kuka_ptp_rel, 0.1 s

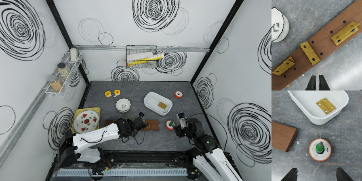R joints 19 29 30 -46 0 0, 195 -236 141, 67 24 -71, 33 -94 0, 59. L joints -65 75 60 -53 -25 -20, 187 76 155, 53 -12 -84, -56 -79 -24, 6. Camera -122 74 900, 64 -2 -77, 0 -100 2

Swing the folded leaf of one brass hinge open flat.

R: GRIP(58.1)
L: PTP_REL {A1 0.01, A2 2.24, A3 1.13, A4 0.48, A5 0.79, A6 3.50}
L: GRIP(0.4)
